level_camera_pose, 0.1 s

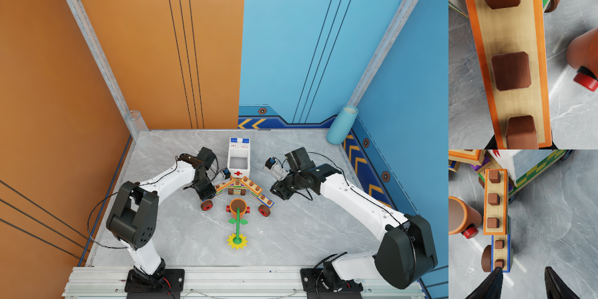R 197 730 428, -35 87 35, 68 -2 73, 45. L -67 794 435, 22 97 10, 45 0 -90, 30. Camera 871, -1 76 65, 100 1 0
R549682357465587535568498573045 L483699359522597510545500410030

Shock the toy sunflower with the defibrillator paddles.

R547684355472592527568499573056 L483699359522597510545499410000
